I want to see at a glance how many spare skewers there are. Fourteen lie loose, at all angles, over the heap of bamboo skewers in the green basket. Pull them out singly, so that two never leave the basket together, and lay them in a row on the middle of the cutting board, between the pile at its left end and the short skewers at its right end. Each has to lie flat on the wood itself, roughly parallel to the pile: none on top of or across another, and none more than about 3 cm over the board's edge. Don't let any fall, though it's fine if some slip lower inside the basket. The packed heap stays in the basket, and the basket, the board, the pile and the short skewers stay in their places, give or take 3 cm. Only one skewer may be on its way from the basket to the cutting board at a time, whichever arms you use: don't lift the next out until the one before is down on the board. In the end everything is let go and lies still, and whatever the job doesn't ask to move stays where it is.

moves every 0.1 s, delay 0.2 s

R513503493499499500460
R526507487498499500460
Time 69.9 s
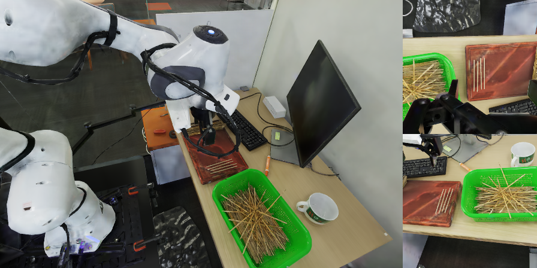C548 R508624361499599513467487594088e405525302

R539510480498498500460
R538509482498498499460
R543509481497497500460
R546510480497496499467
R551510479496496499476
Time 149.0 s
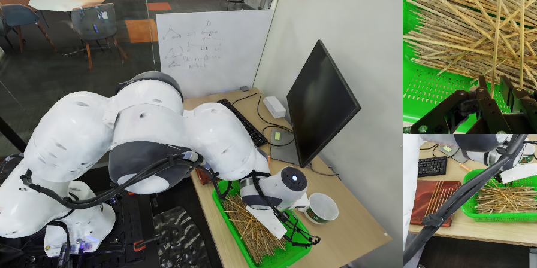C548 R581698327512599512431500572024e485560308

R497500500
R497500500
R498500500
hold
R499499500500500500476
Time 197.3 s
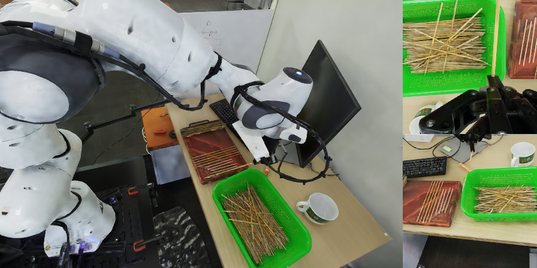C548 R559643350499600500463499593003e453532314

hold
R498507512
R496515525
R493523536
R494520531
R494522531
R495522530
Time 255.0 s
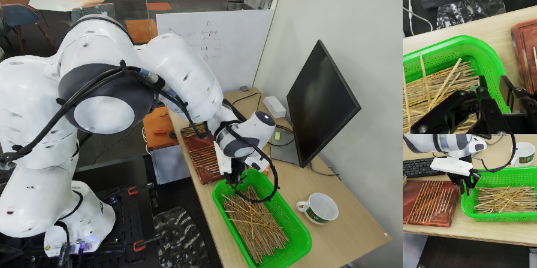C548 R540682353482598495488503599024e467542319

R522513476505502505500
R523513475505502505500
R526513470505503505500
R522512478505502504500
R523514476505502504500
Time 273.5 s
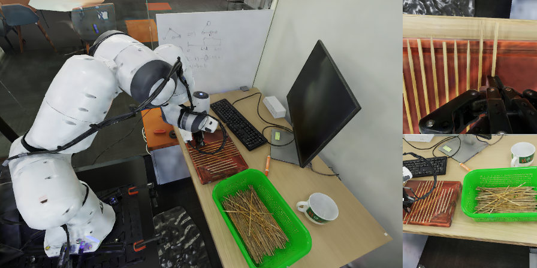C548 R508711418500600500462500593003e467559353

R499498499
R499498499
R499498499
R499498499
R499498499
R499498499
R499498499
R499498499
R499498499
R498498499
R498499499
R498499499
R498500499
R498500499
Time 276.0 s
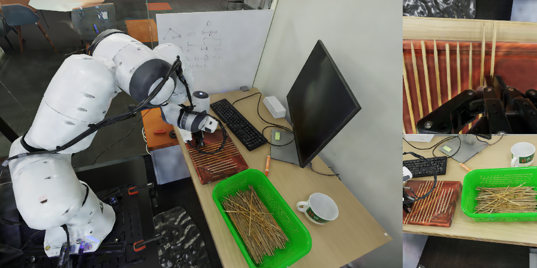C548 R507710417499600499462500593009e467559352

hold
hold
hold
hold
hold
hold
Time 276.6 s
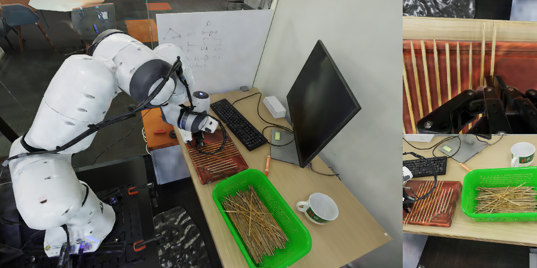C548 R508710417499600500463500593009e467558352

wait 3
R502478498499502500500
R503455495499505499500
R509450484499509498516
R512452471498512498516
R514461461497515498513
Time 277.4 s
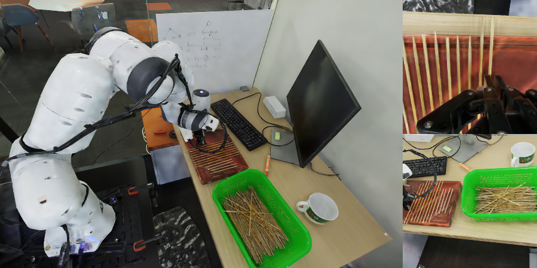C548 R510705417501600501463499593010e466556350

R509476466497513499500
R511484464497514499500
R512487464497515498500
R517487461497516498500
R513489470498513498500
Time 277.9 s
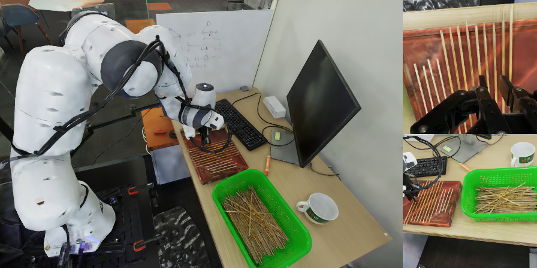C548 R516694408505600501473500596024e461547343

R515488470499514498500
R517487468499515497500
R520486464499516496500
R516488472499513497500
R517489472500513497500
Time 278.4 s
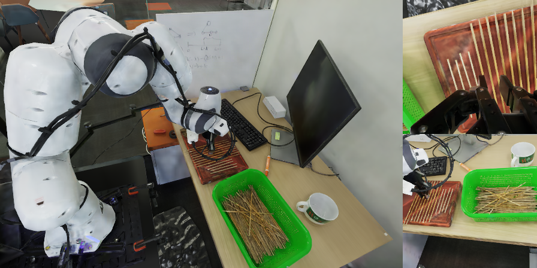C548 R522690396508600498487503599024e459543339

R518489470500514496500
R522489465500516495500
R518491472500513496500
R519492471499513496500
R521493469499513496500
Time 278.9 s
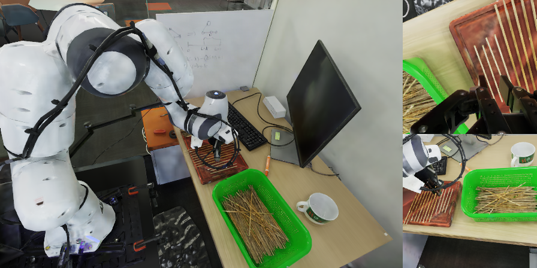C548 R531686382512599495503504600024e458540335

R524494464499515495500
R520495472499512496500
R520497471499512495500
R522498469500513495500
R525498465499514495500
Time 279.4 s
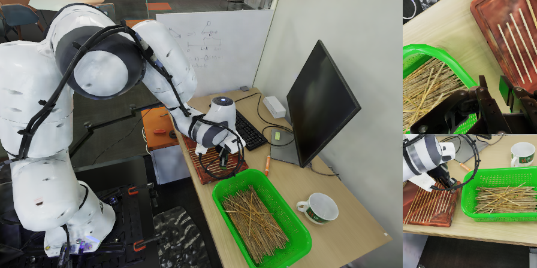C548 R538685371514599493516505599024e458539333

R521499472499512496500
R522500471499512495500
R524502470499513495500
R528504465499514495500
R524506473499511496500
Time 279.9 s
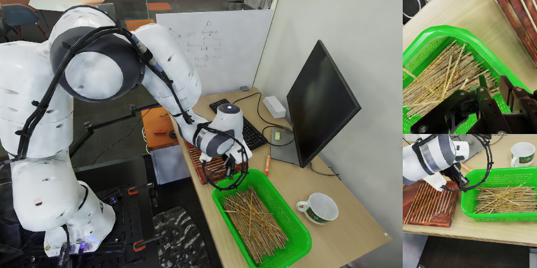C548 R546684358518598490531504595024e459539331

R526508472499512495500
R529509470499513495500
R533509466498514494500
R530508473498511495500
R533509472498512495500
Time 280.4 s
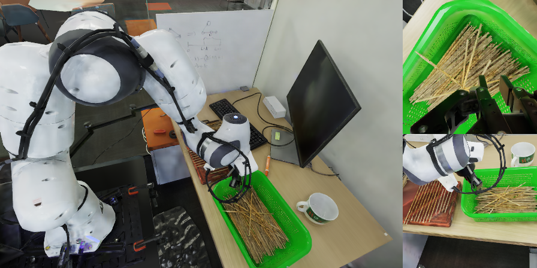C548 R552684345520597487544503590024e461540329

R534509471498513495500
R536510468498514495500
R533509474498512495500
R531513478499510496500
R528515483499508496500
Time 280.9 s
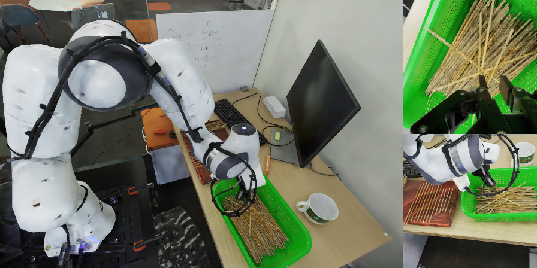C548 R559685333522596483556502583024e465543329

R526516486499507497500
R524515488499506497500
R523514491499505497500
R521512493499505498500
R520511495500505498500
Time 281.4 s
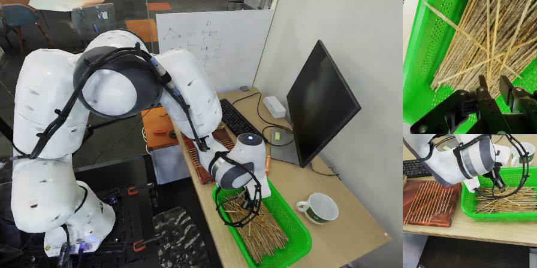C548 R565688326523595481561501579024e469546329

R519510495500505498500
R519509495500505498500
R518509496500504498500
R517508498500504498500
R515507500500503498500
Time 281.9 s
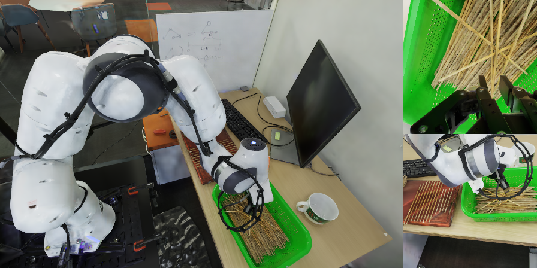C548 R567690323523595480563501578024e471548329

R514507502500503498500
R513506503500503498500
R513505503500503498500
R513505503500503498500
R511505503
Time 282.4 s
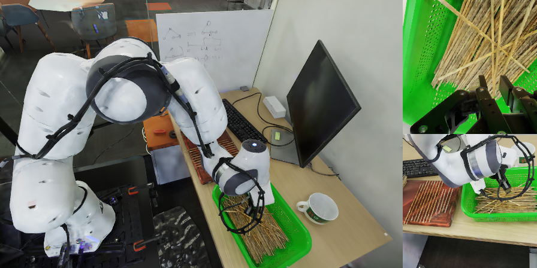C548 R568691322523595480564501577024e473549329

R508504502
R504503502
hold
hold
R498497500
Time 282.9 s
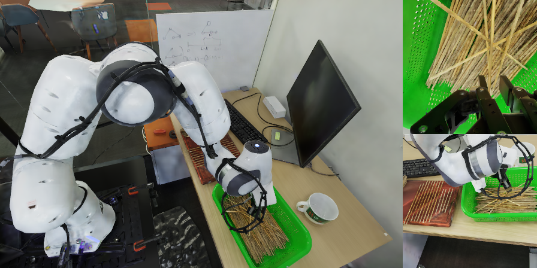C548 R571693322524595480565499576024e474552330

R498497498
R498498498
R498498499
R497498500
R497499500
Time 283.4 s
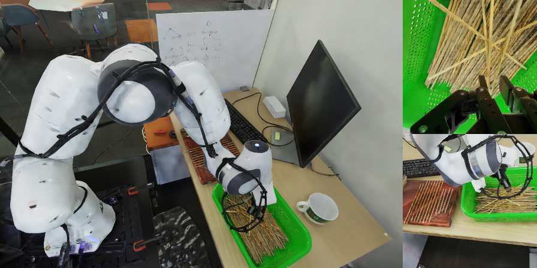C548 R572693322525595479565500576024e474552331

R497499500
R497499500
R497499500
R497499500
R497499500
R498498500
R499498500
R499498500
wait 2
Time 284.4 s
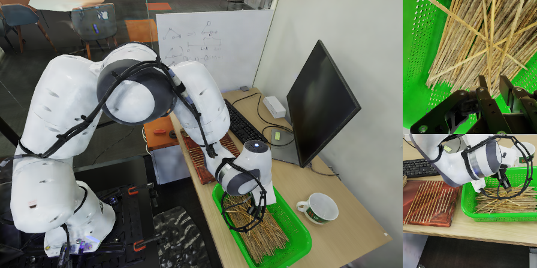C548 R571693322524595479565500576024e474552331

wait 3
R502505499
R503510498
R504513498
R505514497
R507516497
R508517496
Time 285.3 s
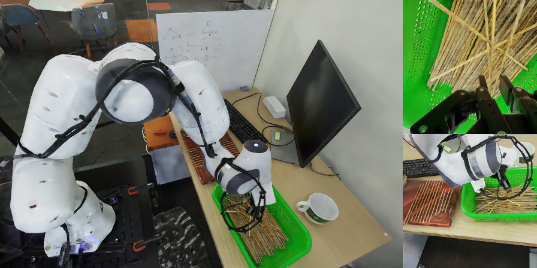C548 R571693322524595479566500576024e474552331

R509518496
R510516496
R511515497
R512514497
R512512498
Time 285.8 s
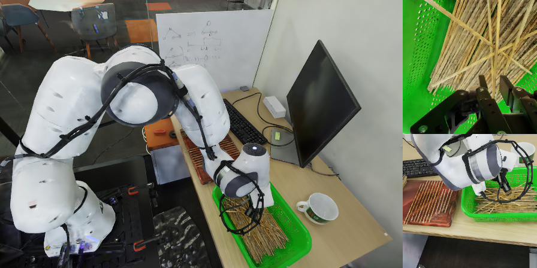C548 R570696322524595479566500575024e475553331

R512511498
R511510499
R511509499
R510509500
R507507500
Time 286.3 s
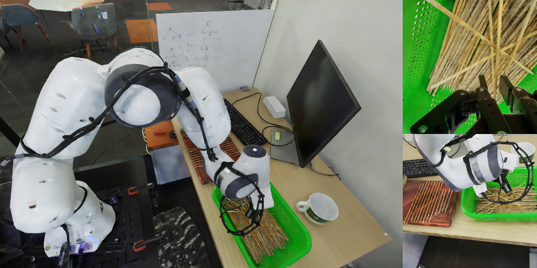C548 R571697321524595479566500575024e476554331

R504504501
hold
R499498501
R498497501
R498497500
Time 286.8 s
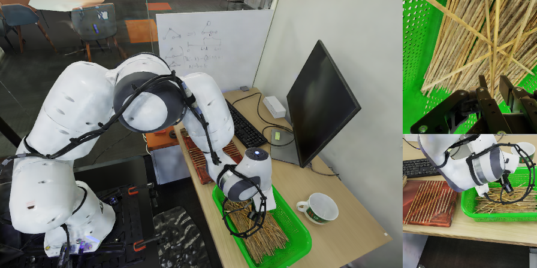C548 R573700321525595479565500576024e479557331

R498498500
R498498500
R498498500
R498498500
R498498500
R498498500
R498498500
R498498500
R497498500
R497499500
R497499500
R497500500
R498500500
hold
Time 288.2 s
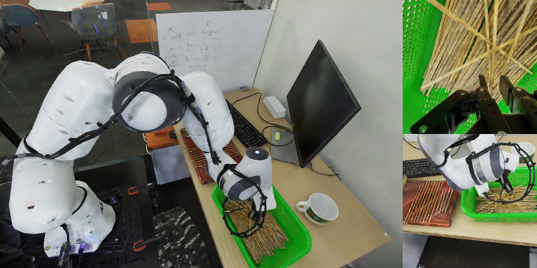C548 R573699321525595479565499576024e478557331

hold
hold
hold
R500500500500500501476
R500500500500500501476
R500500500500500501479
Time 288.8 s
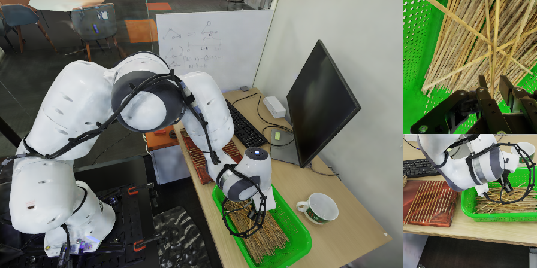C548 R573699321525595479565499576022e478557331

R500500499500500500488
hold
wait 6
R510494491
R520488482
R524485479
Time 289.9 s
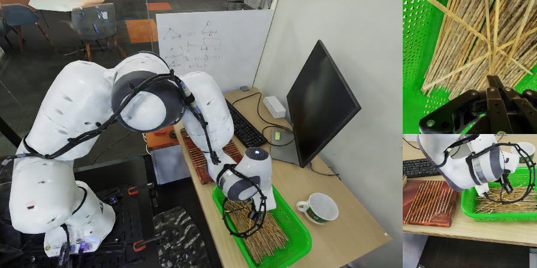C548 R573699321525595480565499576003e478556331

R520469486500497501497
R512456497500494502497
R501452513500487505497
R492452523501482507497
R486457528501478508497
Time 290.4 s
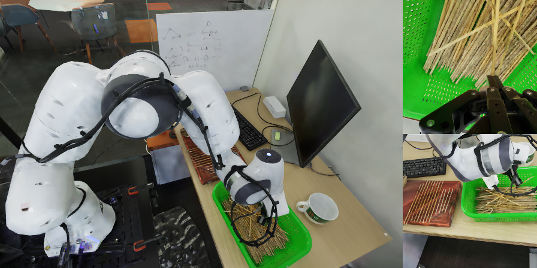C548 R578690315524595480563500578003e477553325

R481461528501476508497
R479465527501475508497
R479466527502475508497
R479466526502475508497
R480466526502475508497
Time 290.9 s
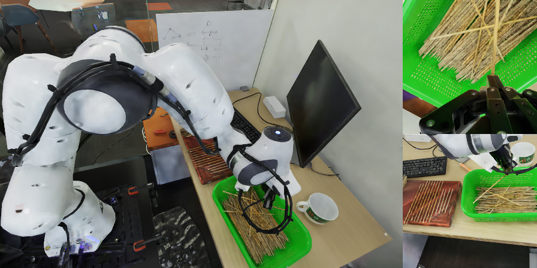C548 R575675325521597487541504591003e469544320

R480466525501476508497
R481467526501476508497
R481467526501476508497
R483467526501475508497
R485467525501475508497
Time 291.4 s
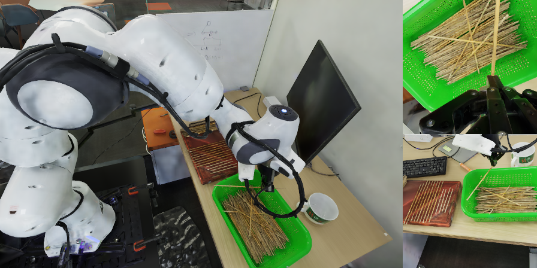C548 R567661336512599495506504600003e460536316

R488466525501476508497
R489466526502476508497
R491466526502476508497
R496477518501484505497
R502488509501491503497
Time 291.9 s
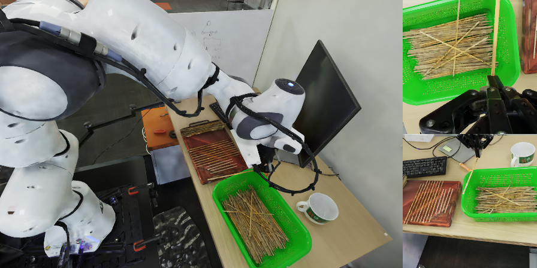C548 R559647346503600499473502596003e453532315

R505498502500497501497
R507503499
R507503499
R507503500
R507503500
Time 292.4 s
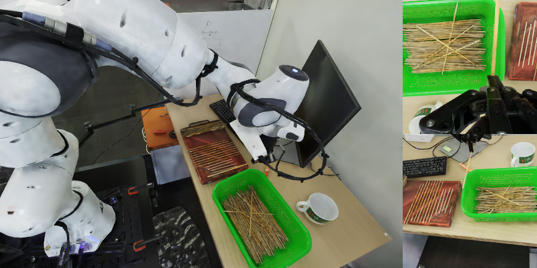C548 R557642350500600500461500592003e451531316

R507503501
R506503501
R504503501
R502502500
hold
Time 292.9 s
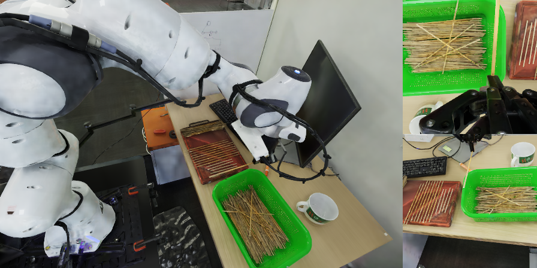C548 R558643350500600500462500592003e452532316

hold
R499498499
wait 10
R495506513
R492514526
R489521537
R492521531
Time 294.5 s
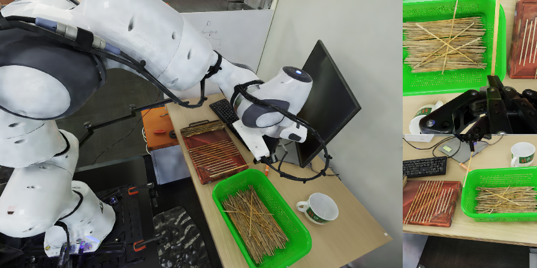C548 R558643351499600500462500593003e453533316

R495524533
R498527533
R498530538
R500526530
R499527532
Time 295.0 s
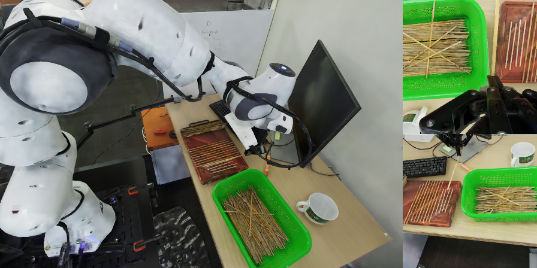C548 R553648363497600500463499593003e454534320

R500527534
R499529539
R501524531
R501525533
R502526536
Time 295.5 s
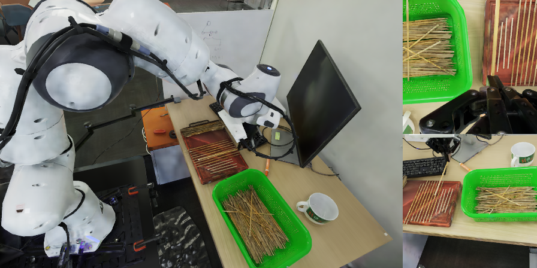C548 R549655374497600499463500593003e457536323

R502528541
R504524534
R504526536
R504527538
R503529543
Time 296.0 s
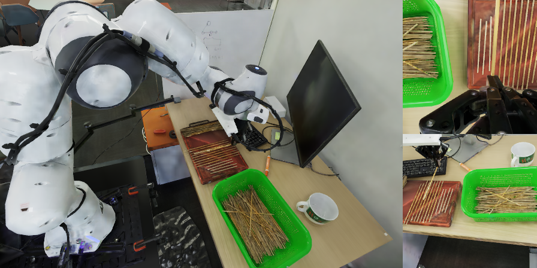C548 R545662385497600499463500593003e459539328

R504524536
R503526538
R503527540
R502529544
R504525536
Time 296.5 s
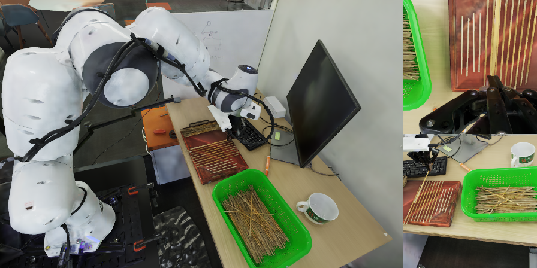C548 R542669398497600498463501593003e463543334

R503527538
R503530539
R502533543
R503528536
R503531536
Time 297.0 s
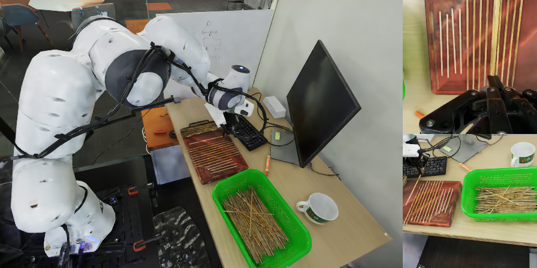C548 R539675408497600498463501593003e465548340

R504534536
R503538539
R505533532
R505538531
R507542529502500498497
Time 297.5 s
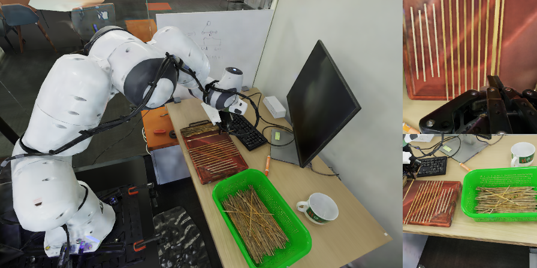C548 R535684421497600498463501593003e468556347

R507545528502500497497
R508539524502499497497
R508538519501499497497
R509535515501499497497
R510532512502500497497
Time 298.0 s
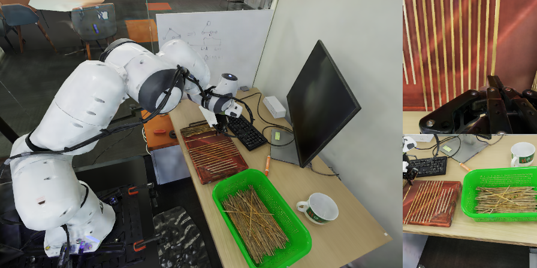C548 R534696428497600498463500593003e471564353

R510529511502500497497
R509526509502500497497
R508523509501499497497
R508520509501499497497
R507519509501499497497
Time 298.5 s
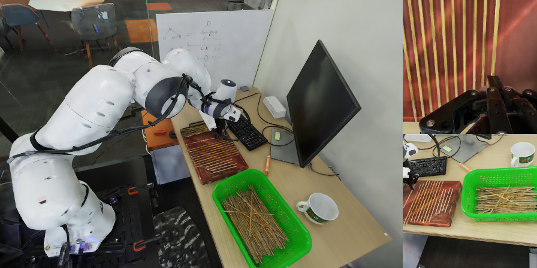C548 R534704430497600498463500593003e473570356

R507519509502500497497
R507520508502500497497
R507517507502500497497
R508514507501499497497
R508512507501499497497
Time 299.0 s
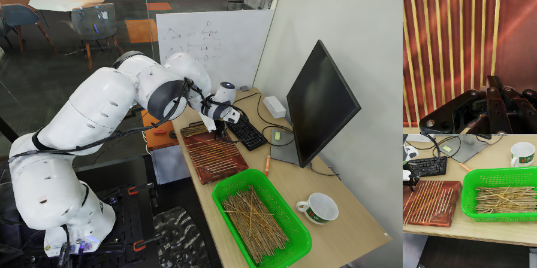C548 R534707431497600498463500593003e474573357

R507510507501499497497
R506510506501499497497
R506510505501499497497
R505509505
R504507504
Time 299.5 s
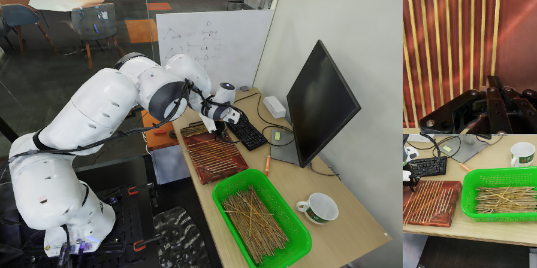C548 R534709431498600499462500593003e474575358

R503504502
R502500501
R501498500
R500497500
R499498499
